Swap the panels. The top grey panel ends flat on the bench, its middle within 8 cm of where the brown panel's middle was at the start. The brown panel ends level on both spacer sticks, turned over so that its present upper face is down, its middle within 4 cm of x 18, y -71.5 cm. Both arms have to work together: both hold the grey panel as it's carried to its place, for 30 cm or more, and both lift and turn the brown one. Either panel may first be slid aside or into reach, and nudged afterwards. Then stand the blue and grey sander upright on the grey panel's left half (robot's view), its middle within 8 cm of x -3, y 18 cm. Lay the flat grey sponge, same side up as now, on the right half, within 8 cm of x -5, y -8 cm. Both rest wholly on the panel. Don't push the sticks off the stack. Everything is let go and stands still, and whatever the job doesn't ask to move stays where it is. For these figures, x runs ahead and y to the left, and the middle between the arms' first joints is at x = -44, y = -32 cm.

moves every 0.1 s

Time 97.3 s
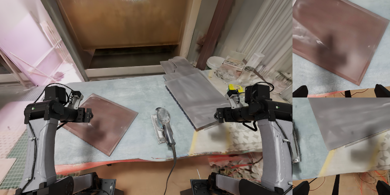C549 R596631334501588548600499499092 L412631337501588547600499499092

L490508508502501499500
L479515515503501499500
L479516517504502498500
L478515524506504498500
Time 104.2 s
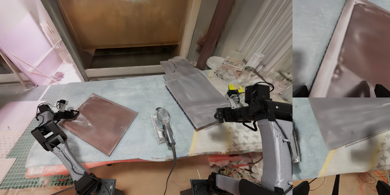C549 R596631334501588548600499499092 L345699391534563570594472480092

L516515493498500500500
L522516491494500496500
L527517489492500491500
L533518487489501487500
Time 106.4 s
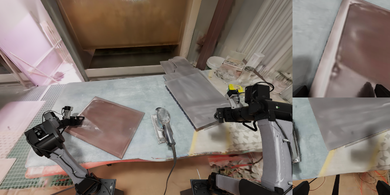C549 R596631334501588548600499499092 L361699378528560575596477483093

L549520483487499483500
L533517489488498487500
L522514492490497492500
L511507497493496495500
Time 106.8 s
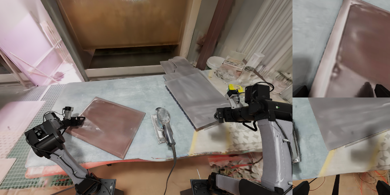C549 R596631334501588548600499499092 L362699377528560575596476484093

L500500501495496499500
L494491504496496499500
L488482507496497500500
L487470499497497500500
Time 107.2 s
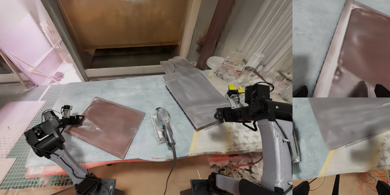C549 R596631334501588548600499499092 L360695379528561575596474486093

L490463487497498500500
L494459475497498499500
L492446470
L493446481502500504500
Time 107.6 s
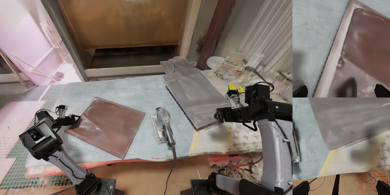C549 R596631334501588548600499499092 L356689372528564572595470490093

L498454492503501505500
L505471498503502504500
L507481499501501502500
L506482500502501503500
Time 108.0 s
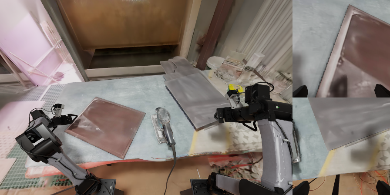C549 R596631334501588548600499499092 L355685371527564572595471490093

L505481501502501503500
L504481501503501503500
L504481502503501503500
L504481502503501504500
L504481502503501504500
L504481502503501504500
L504481502503501504500
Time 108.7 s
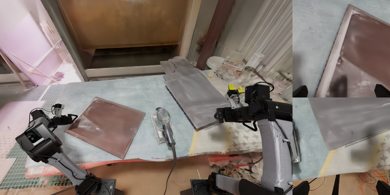C549 R596631334501588548600499499092 L356685371528564572595470490093

L504481502503501504500
L502482501502501503500
L502488500
L501496499
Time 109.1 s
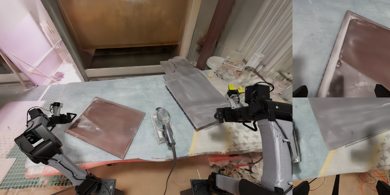C549 R596631334501588548600499499092 L356680371526562574596474489093

hold
hold
hold
hold
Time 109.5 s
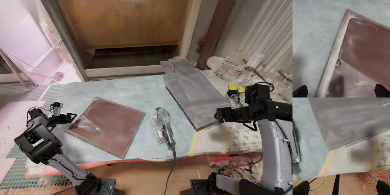C549 R596631334501588548600499499092 L356680371526563573596473489093

L516482500499500504500
L532464500498501508500
L547450499497501511500
L553446498496501511500
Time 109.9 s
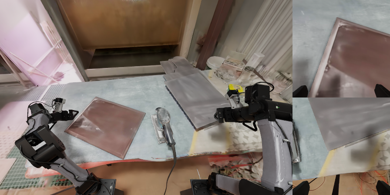C549 R596631334501588548600499499092 L366666371524563574597483483093

L552458494494498509500
L550472490491495506500
L545487489490493504500
L539494490490492503500
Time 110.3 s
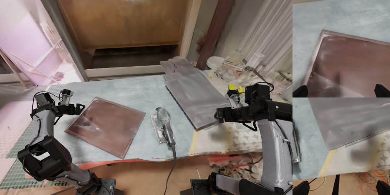C549 R596631334501588548600499499092 L385650370520565573598492480093

L533498491491491502500
L519504493493491501500
L521506493494491501500
L525507493495490501500
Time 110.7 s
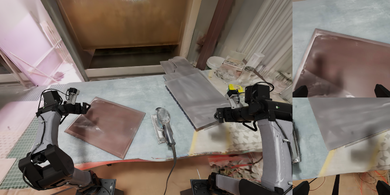C549 R596631334501588548600499499092 L396647367517568571598493483093

L534505494496491502500
L524502497498491502500
L520500497499490503500
L520502497500488503500
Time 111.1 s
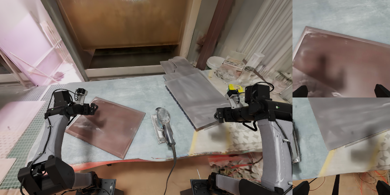C549 R596631334501588548600499499092 L408646364515570570599494484093

L528502496500488503500
L521500500502490503500
L517496501503488503500
L518498501503487503500
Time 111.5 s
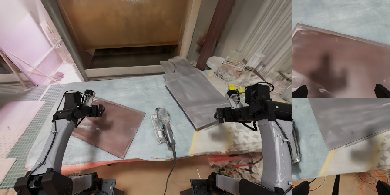C549 R596631334501588548600499499092 L421646361513571569599495487093

L525498500504487503500
L519497502504489503500
L516496502505487503500
L518496502506486503500
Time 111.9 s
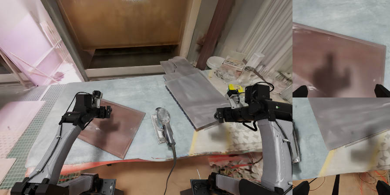C549 R596631334501588548600499499092 L432645358511571569599496489093

L526496500506486503500
L519496502506488502500
L516495503506486502500
L518496503506485502500
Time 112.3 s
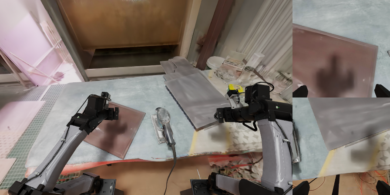C549 R596631334501588548600499499092 L443644355508570571600498491093

L527496501506485503500
L519496502506487502500
L516496504506485502500
L519496506506484502500
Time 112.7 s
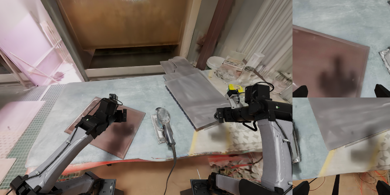C549 R596631334501588548600499499092 L454643352506568573600498494093

L529496505506485503500
L522495506506487502500
L519495506506485502500
L521495506507484502500
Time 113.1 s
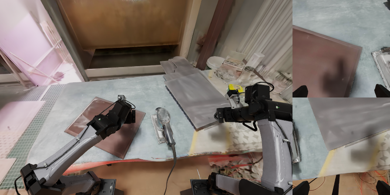C549 R596631334501588548600499499092 L466643350502567574600499498093

L531494506507485503500
L524497505507487503500
L521497507507486503500
L522497508508486503500
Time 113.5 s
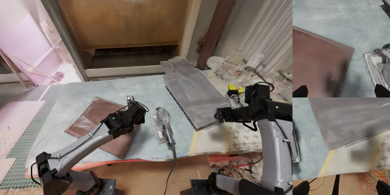C549 R596631334501588548600499499092 L477642349499565576600500502093

L532496508508486503500
L525499507507488503500
L523501508508488503500
L523502509509487504500
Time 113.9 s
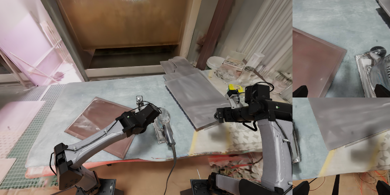C549 R596631334501588548600499499092 L489642348495563577600499507093

L528501510509488504500
L533506511510489504500
L531508512510489505500
L528508512510489505500
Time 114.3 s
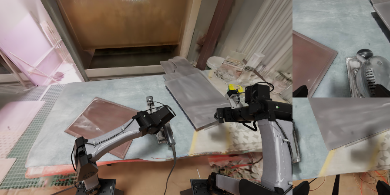C549 R596631334501588548600499499092 L502643350492561579599499511093

L530510513511489505500
L529511513511489506500
L527512513512490506500
L516510510510491506500
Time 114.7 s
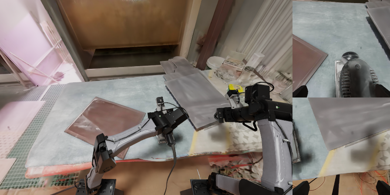C549 R596631334501588548600499499092 L514646352489557582599497515093

L510509508509492507500
L509506509509492506500
L511507509510493506500
L509511507509494507500
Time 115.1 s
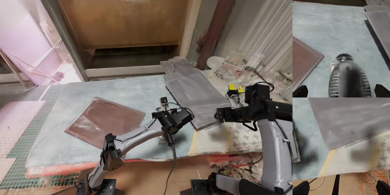C549 R596631334501588548600499499092 L519647354487554583598496518093

L507512506508494508500
L506509507508494507500
L506508507508494507500
L504509506507495507500
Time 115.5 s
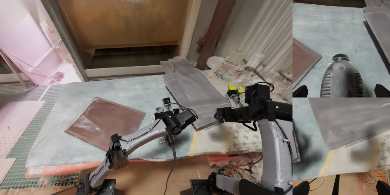C549 R596631334501588548600499499092 L523647355486552584598497519093

L504510505507495507500
L502510504507495507500
L501510504507495507500
L499509504507496507500
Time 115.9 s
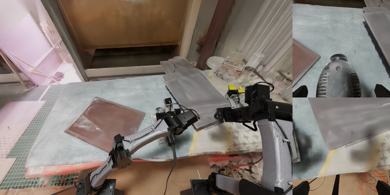C549 R596631334501588548600499499092 L524648355485552584598497520093

L498508504506496507500
L498508504506496507500
L498508504506496507500
L499509504506496507500
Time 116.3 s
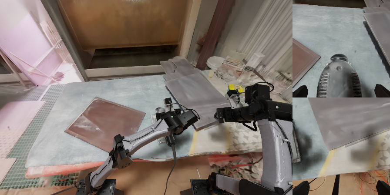C549 R596631334501588548600499499092 L524648355485552584598497520093

L499509504506496507500
L499509504507496507500
L499509504507496507500
L499509504507496506500
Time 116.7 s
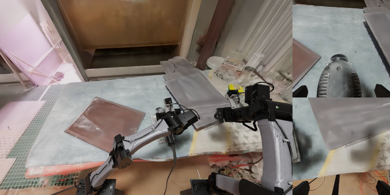C549 R596631334501588548600499499092 L524648355484552584598497520093

L499510504506496506500
L499510504506496506500
L499510504506496506500
L499510504506496506500
L499510504506496506500
L499510504506496506500
L499510504506496506500
L499510504506496506500
L499509504506496506500
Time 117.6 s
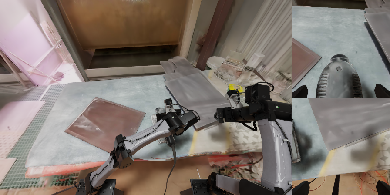C549 R596631334501588548600499499092 L524650355482550585598499521093

L498505503505497505500
L497499502504498503500
L496494502504499501500
L496494501503499501500
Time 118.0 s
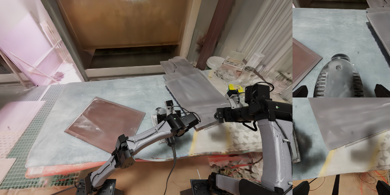C549 R596631334501588548600499499092 L524652355480548585598502522093

L496494501503499501500
L497489501503499500500
L497489501503499500500
L495500504504498499500
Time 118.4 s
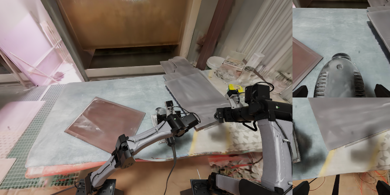C549 R596631334501588548600499499092 L524653355479548585597503522093

L493512505505496498500
L493522507504496498500
L495515509505497494500
L498504511506498491500
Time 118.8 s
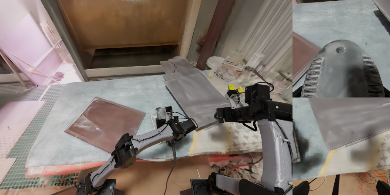C549 R596631334501588548600499499092 L523666355475549584597510523093

L499500510504498490500
L500500500500500500500
L500500500500500500500
hold
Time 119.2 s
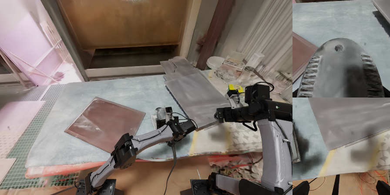C549 R596631334501588548600499499092 L523667355476548584597508523093

L499500502
L498501504500499499500
L497503507500499496500
L497504509500498494500
L497506510499499493500
L498506509499499494460
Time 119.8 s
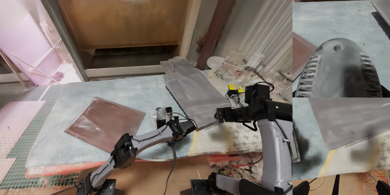C549 R596631334501588548600499499092 L523667355477548584597506523089

L497506508499499495460
L497506508498499497460
L497506508498499497460
L497506508498499497460
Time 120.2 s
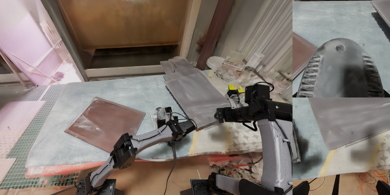C549 R596631334501588548600499499092 L523667355477549584597505524085

L497506508498499497490
L497506508498499497490
L497491510503498495490
L496476513508497493490
L494462515513495491490
L493447517517494489490
L490433518522492486490
L488418519526491485490
L486407519529489483490
L483395519533488481490
L477382517533487480490
L472370516534487479490
L468363514533487479490
L465356511532488479490
L463349508531488480490
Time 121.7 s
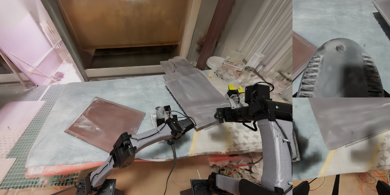C549 R596631334501588548600499499092 L522666357477551583597504525085

L460344504531489481490
L458339501532489482490
L457336499535489483490
L460338500538489483490
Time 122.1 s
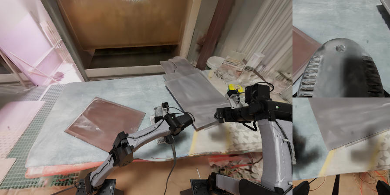C549 R596631334501588548600499499092 L519663356477559577597506524085

L463341503540488482490
L464345505542488482490
L465345506542488482490
L465347507543487482490
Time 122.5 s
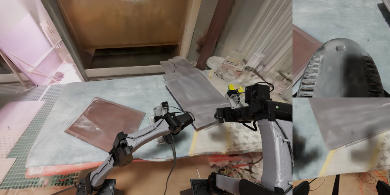C549 R596631334501588548600499499092 L519662355477560576597506524085

L465347507543487482490
L466348507543487482490
L466351508543488482490
L466354508543488483490
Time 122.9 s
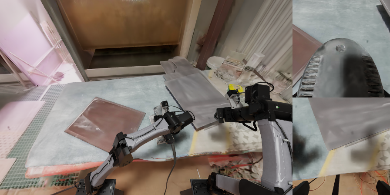C549 R596631334501588548600499499092 L519660355478561576597505524085

L466355508543488483490
L466356508543487483490
L459348505543488483490
L452341502543488482490
L446335499543488482490
L440327498543489480490
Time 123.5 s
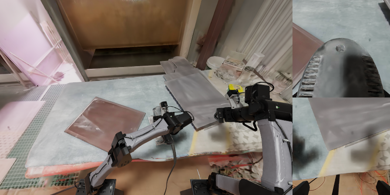C549 R596631334501588548600499499092 L517660354477562575597507524085

L436322497544489479490
L432322497544489479490
L430329498544490479490
L430340499543490479490
